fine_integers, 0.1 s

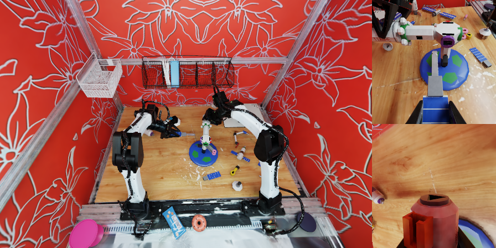R 466 -57 156, 36 41 -84, -13 -87 -48, 48. L 359 124 171, -3 -85 -52, -100 7 -5, 31. Camera -148 96 863, 64 -2 -77, -3 -100 1
46552,-5686,15641,-26122,2915,-4451,4803,35936,12359,17077,15256,-16721,9075,3121

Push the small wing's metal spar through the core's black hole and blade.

46088,-5023,16017,-25757,2899,-4077,433,37823,10831,17042,14718,-16711,8453,0
